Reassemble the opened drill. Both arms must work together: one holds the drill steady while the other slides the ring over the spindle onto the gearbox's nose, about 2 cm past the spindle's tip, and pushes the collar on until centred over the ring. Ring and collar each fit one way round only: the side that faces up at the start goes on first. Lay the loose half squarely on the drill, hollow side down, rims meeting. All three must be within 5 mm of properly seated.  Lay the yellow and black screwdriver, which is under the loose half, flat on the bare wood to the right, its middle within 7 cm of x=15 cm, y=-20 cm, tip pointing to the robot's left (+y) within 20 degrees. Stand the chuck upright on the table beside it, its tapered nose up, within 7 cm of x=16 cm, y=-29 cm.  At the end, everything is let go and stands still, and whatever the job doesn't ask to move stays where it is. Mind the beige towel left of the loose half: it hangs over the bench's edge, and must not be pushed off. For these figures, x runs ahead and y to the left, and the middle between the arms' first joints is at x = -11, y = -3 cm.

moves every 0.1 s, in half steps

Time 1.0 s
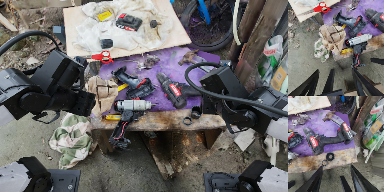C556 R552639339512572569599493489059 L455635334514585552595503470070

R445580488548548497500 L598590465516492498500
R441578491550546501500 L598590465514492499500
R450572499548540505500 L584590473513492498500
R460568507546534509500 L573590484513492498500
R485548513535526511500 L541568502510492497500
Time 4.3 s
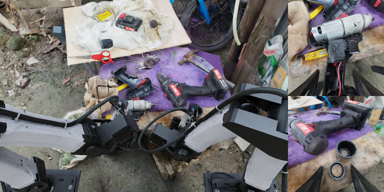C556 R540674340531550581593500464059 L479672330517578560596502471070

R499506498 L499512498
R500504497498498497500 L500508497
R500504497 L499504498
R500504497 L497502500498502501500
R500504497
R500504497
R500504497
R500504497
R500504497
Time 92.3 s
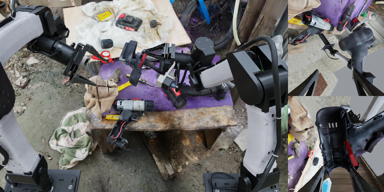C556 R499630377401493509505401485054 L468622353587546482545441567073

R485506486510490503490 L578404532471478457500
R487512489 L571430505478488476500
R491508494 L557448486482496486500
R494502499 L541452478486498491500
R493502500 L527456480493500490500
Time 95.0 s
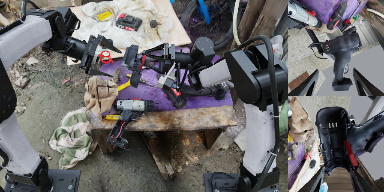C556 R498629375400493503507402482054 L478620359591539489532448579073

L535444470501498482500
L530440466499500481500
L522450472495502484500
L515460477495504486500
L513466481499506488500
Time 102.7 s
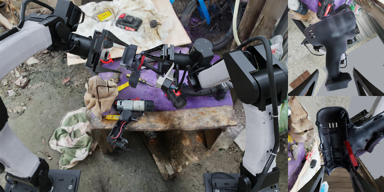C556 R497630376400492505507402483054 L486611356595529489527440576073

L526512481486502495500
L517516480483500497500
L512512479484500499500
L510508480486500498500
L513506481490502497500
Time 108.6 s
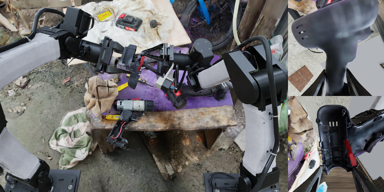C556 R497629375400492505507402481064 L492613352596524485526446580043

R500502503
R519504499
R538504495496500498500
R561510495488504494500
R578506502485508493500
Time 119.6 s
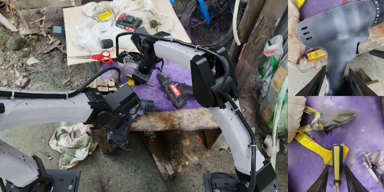C556 R492675386470595512537501593035 L478669331511595530593501464055

R497500500500500500484
R496498498498500501484
R496500498497500500486
R496498498497500500488
R496498498500498500492
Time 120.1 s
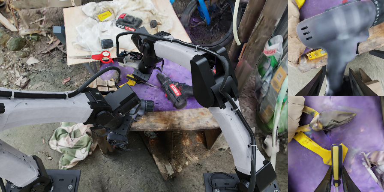C556 R492675387470595512537501593019 L478669331511595530593501464055

R494498499500500500492
R496500498500500500492
R496498498
R498498497 L505468506502500496500
R498500497 L512438513504498495500
R498500497 L519428519506500491500
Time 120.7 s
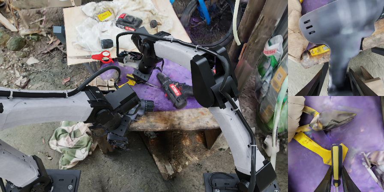C556 R492675387470595512537501593019 L476667330507596528593503463055

R498500497 L527424527508500484500
R498498497 L520440520506500488500
R498500497 L512454516506498491500
R498500497 L513464515506498491500
R498500497 L513468515506498491500
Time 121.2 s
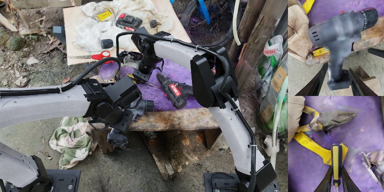C556 R492675387470595512537501593019 L478661331509595528593502463055

R498500497 L507480510504500495500
R498498497 L504494505503500498500
R498500497 L504494505
R498500497 L504494505
R498500497 L502494503
R498500497 L502494503
R498500497 L502494503
R498500497 L501494504
R498500497 L501494504
L502494503
L502494503
L502494503
L501494504
L502494506
L502494503
R486486498 L502456523506498495529
R472472496 L502418543510494490529
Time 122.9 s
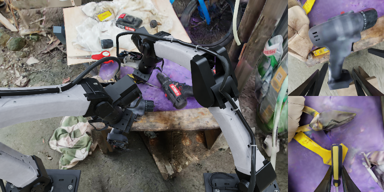C556 R492675386470595511537501593019 L478660332509596528593502464077

R464452502 L497388574513490491513
R453434510506500501490 L492378595517488493500
R456386515516500508490 L480402616516484495500
R470348517522500514490 L471430630517482500500
R506360501520522510490 L466464644517480503500
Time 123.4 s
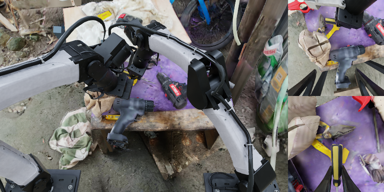C556 R488666385470595510537502593019 L475641352510592538597499476083

R530370490518542507490 L465482649517480503500
R556390469514568505490 L465488652517480503500
R569408459509586506490 L465490652517480503500
R578426451504598505490 L464494650517478503500
R578436451502604503490 L461496650517478503500
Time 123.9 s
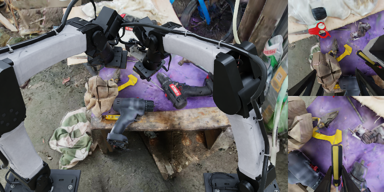C556 R500656376477595521572501569019 L469641382504588547600500491083

R581440451504608502490 L460500648517476503500
R582442450504610502490 L457502648516476501500
R583442454508610504490 L456508643514474502500
R581444456510610503490 L454514640511472502500
R581452456511610502490 L459528627510476503500
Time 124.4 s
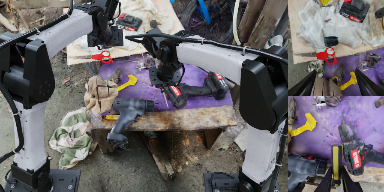C556 R516654363497597524599500512019 L462643411496584554600500507083

R577458456511610502490 L464542613507480502500
R578466458514612502490 L474548583504486502500
R577470459516612501490 L484548559503492500500
R578474461517612500490 L487534537
R580478464517612500490 L491520531
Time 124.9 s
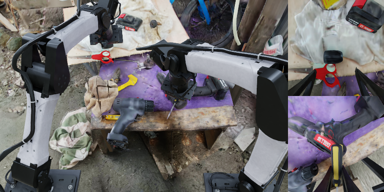C556 R531656351515597518586496448019 L460653423493583555599501512083

R579482462518612501490 L489508525
R575484460516612501490 L490502520
R575488460514610502490 L491506514501496502500
R569494459514608502490 L491508509
R554518468514592502490 L491510509
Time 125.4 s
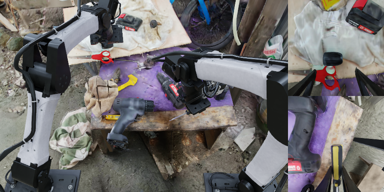C556 R545660340526597504537494407019 L460653425493583555599500512083

R539540479511576502490 L490510507
R524554492510550500490 L492510506
R516558501509530499490 L492510506
R511552502505516496490 L492510506
R511542502502510496490 L490510507
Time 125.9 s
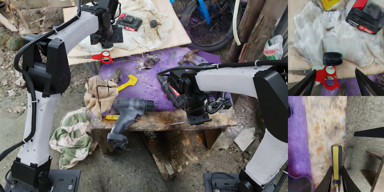C556 R548673336525597500512497401019 L460653425493583555599500512083

R509522509505506496490 L490510507
R507510510505504496490 L492510506
R508500511505504496490 L492510506
R508496511505504496490 L492510506
R506496515 L490510507
R503496520505502496490 L490510507
R503496520 L492510506
R503496520 L492510506
R503496520 L492510506
R503496520 L492510506
R503496520 L492510506
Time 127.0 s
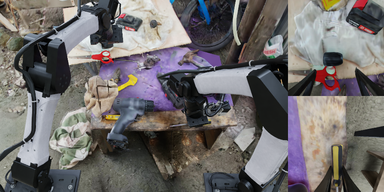C556 R548676336525597500511497401019 L459654425493583555599501512083

R503496520 L492508506
R503496520 L494504505
R503496520 L495498504
R503496520 L496496505
R503496520 L498496504
R503496520 L498496504
R503496520 L498496504
R503496520 L500494503
R503496520 L500496503
R503496520 L500496503
R503496520 L500496503
R503496520 L500494503
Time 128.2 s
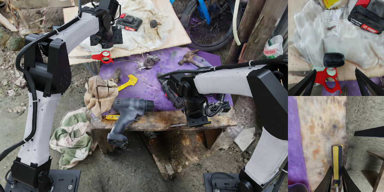C556 R548676336525597500511497401019 L459655425491583555599502513083

R503496520505500496515 L494498512
R503496520505500496515 L488502524505496496500
R503496520505502496511 L484516529503494498500
R504496519 L484528526502494499500
R501472529509502499500 L492530523
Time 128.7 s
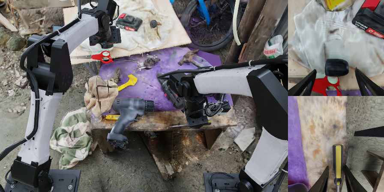C556 R548676336525597500511497401032 L456659429490583555599501516083

R500450537513504498500 L499526518500500497500
R494434536514502499500 L501514519
R491422529514502502500 L502506516
R494414519514500502500 L502502513
R491406519515500504500 L504502509
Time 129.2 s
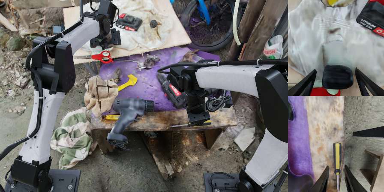C556 R548669336526597498511496401032 L456664432490583555599501517083

R493406520515500504500 L506498508
R492410523515500504500 L505496506
R494424522515500504500 L507500500499504498500
R493434520515500504500 L509506491
R494448519514500502500 L507506492
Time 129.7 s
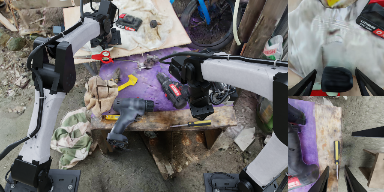C556 R548660337526597499511496401032 L456664432490582556599501517083

R494456519514502502500 L507508490
R498476511510500503500 L506506488496504501500
R501492502504500502500 L506506488496504501500
R503492500 L506506488496504501500
R503490500 L506506488496504501500
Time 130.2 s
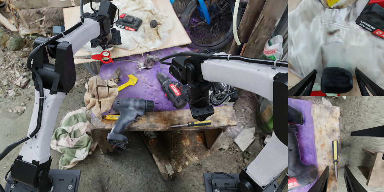C556 R548660335525597497510495401032 L456664433490582557599501517083

R500484507 L506506488496504501500
R500482507506498501500 L506506488
R501482509507498500500 L507500490
R500482510507498500500 L506496495
R500482510507498500500 L506492495
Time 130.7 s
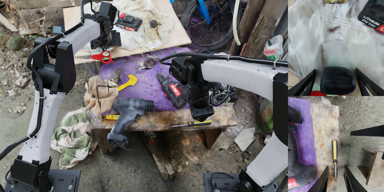C556 R548660335525597497510494401032 L455666432490583555599502516083

R500482510507498500500 L505492496
R500482510507498500500 L505492496
R501482512507498500500 L505492496
R501482512507498500500 L508492497
R501482512507498500500 L508492497
R499482513507498500500 L505492496
R499482513507498500500 L505492496
R499482513507498500500 L505492496499502498492
R499482513507498500500 L505492496499502498492
R499482513507498500500 L506490498499502498484
R499484513507498500500 L506490501500502497484
R500484510507498500500 L507488502502502499484
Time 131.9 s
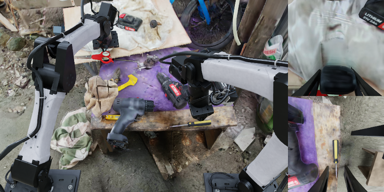C556 R548659336524597498510495401032 L455666431490584554599502516060

R502488506507498500500 L507488502503502498484
R502488506 L505486504503500498484
R502490506 L504488502502500499484
R504492505 L505488504502500499492
R504494505 L505486504503500498492
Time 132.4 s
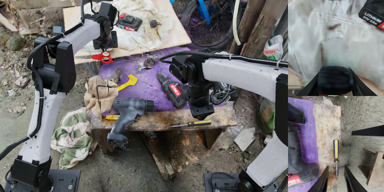C556 R548659336524597499511496401032 L456666431490584554599502516054

R502494503 L505486504503500498492
R502494503 L505486504
R502494503 L505486504
R504494505 L505486504
R504494505 L505486504
R502494503 L505486504
R501496502 L504486502
R502496503 L504488502
R502496503 L502488503
R501496502 L502488503
R501496502 L504486502
R502496503 L505488504
R502496503 L505488504
R501496502 L505486504
R501496502 L504486502
R501496502 L502486503
R506482508510484497537 L512428506511500495490
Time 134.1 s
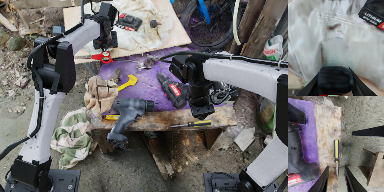C556 R548658336524597500511497401042 L455666431490584554599502516054

R508466514521468495537 L521368509519502491490
R517458513528442494518 L529332499519502491490
R524462505529422489500 L540300498523502488490
R534466500527410483500 L570292477522508476490
R540470501525406480500 L589298455520512466490
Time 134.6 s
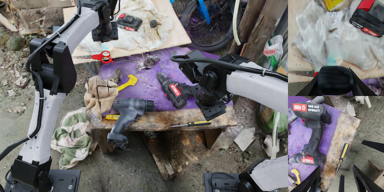C556 R550648340517594531547520414069 L459650426492586551599501513054

R535474497522402479500 L615340424508520450490
R527478493520398480500 L631380402500526438490
R521482492522396479500 L640408380492532431490
R516486491522392479500 L645426370484536427490
R509490489521390477500 L648432363481538427490
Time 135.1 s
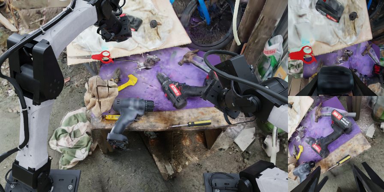C556 R556640341497582557586531460069 L482636407529584545595468498054

R501492487521388477500 L647430358480538425490
R489494485523386481500 L644434351480540425490
R481494487525382484500 L636440344479540424490
R473484487528380487500 L626454337476540426490
R466472490530376490500 L617468331473540428490
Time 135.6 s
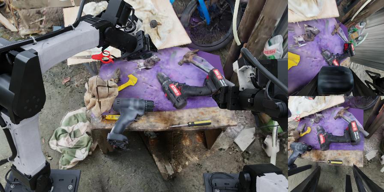C556 R561636340471575560596521520069 L507634381570566527570431484054

R460470489532374494500 L607480328471540432490
R459460495540374498500 L598490325468542436490
R460460497546376501500 L590512325465540442490
R463458500551378502500 L585530324460540448490
R464462502555382504500 L582534351461534459490
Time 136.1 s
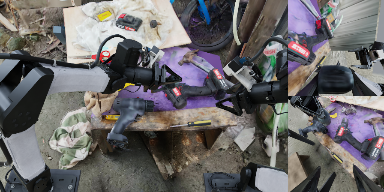C556 R559634337441572537565515574069 L526638354594534505535409478054

R466468505558384508500 L584544382462526471490
R460488509551408510500 L578532431469516485490
R456506515547430510500 L573508464480508493490
R457512509531460512500 L558484488491502494490
R461512504517478513500 L552462504502500489490
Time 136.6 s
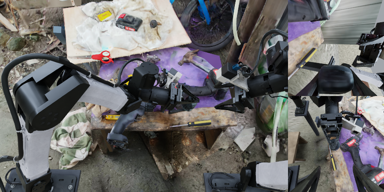C556 R554634338427566517515492598069 L541646339597523490522403490054

R470512497502490513500 L536460508505500489490
R477508492495494514500 L525470507503500490490
R482504496495496514500 L510492500499500496490
R484502495495498514500 L500508497497502500490
R484502495495498514500 L499508496
